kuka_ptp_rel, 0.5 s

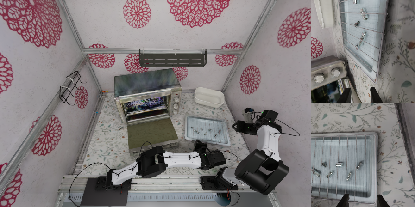R joints -40 77 62 -51 -24 -23, 279 -447 168, 56 8 -82, -13 -97 -18, 37. L joints -82 138 114 -44 -53 26, 205 -204 93, 83 -12 -55, -54 8 -84, 26. Camera -125 51 886, 64 1 -77, 0 -100 -1

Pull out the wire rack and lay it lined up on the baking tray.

END
